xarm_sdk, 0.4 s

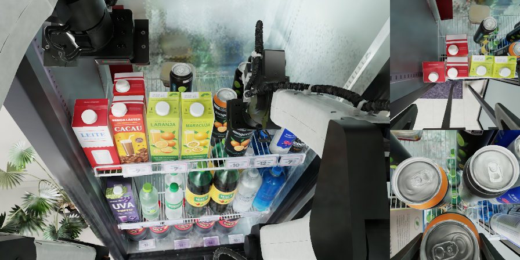R 326 -184 146, 55 -4 -83, -6 -100 0, 66. L 274 101 370, 50 -1 -87, -1 -100 1, 94. Camera -97 17 654, 61 -11 -79, -10 -99 6
right.set_servo_cartesian([326.0, -183.6, 145.7, 179.7, -33.5, -3.1])
right.set_gripper_position(597)
left.set_servo_cartesian([274.0, 100.7, 369.9, 179.6, -29.8, -0.7])
left.set_gripper_position(850)

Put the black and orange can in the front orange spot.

right.set_servo_cartesian([324.6, -183.2, 142.2, 179.7, -33.3, -2.6])
right.set_gripper_position(419)
left.set_servo_cartesian([273.9, 100.8, 369.9, 179.7, -29.8, -0.7])
